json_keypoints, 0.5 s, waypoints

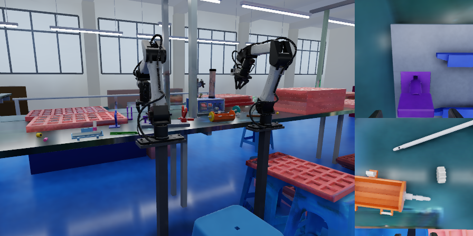R 268 -336 219, 43 2 -90, 2 -100 -1, 24. L 356 271 68, 13 -3 -99, -27 -96 0, 55. Camera -882 649 288, 89 -42 -18, -43 -90 0
{"right": {"points": [216.1, -338.6, 326.8, 267.9, -314.2, 219.1, 268.7, -357.8, 218.4]}, "left": {"points": [340.3, 274.4, 186.5, 345.5, 234.5, 67.4, 365.8, 306.6, 67.7]}}

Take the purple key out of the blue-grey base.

{"right": {"points": [216.3, -338.6, 326.3, 268.1, -313.8, 218.6, 268.9, -358.4, 217.9]}, "left": {"points": [344.5, 272.9, 176.6, 351.7, 232.4, 57.7, 372.5, 305.0, 58.2]}}
